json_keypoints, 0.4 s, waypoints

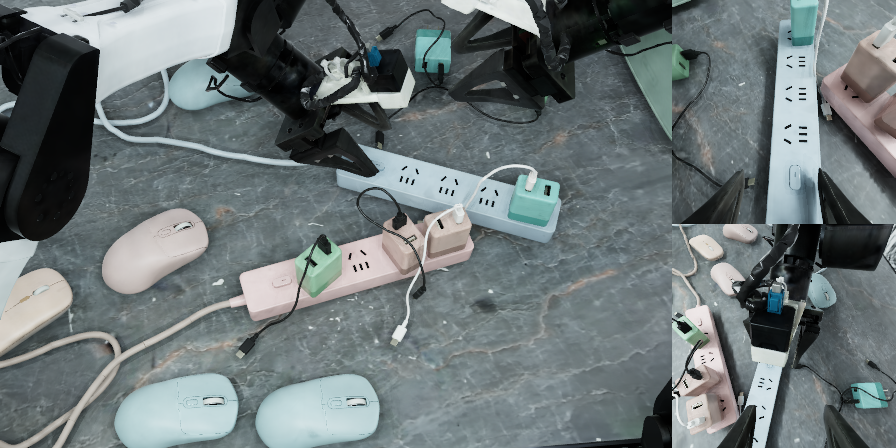R 351 -169 171, 19 74 -65, 98 -19 8, 47. L 360 -90 49, -25 -70 -66, -93 37 -4, 57. Camera -119 -12 724, 50 -4 -87, -9 -100 0
{"right": {"points": [327.4, -257.5, 248.8, 317.8, -162.8, 168.4, 383.5, -175.7, 173.5]}, "left": {"points": [390.3, -5.4, 129.0, 323.8, -75.3, 47.8, 395.5, -104.2, 50.8]}}

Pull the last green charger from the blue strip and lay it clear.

{"right": {"points": [325.4, -263.2, 244.1, 308.2, -168.0, 165.4, 375.4, -178.9, 166.9]}, "left": {"points": [386.8, -1.5, 108.3, 316.3, -69.6, 29.2, 386.1, -100.4, 30.3]}}
